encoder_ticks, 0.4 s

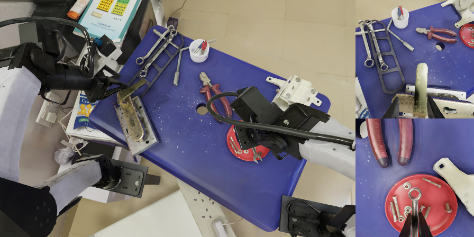R joints 53 91 57 -44 6 24, 200 -69 57, 21 11 -97, 47 -88 0, 8. L joints 22 70 57 -65 41 61, 250 293 172, 39 -54 -74, -72 -69 12, 35. Camera 33 35 664, 27 16 -95, 20 -97 -10
2651,3088,2695,1552,2115,2326,8,2297,2842,2698,1306,2511,2745,35

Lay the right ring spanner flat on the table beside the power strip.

2652,3074,2705,1544,2118,2326,0,2154,2959,2803,1380,2338,2496,36
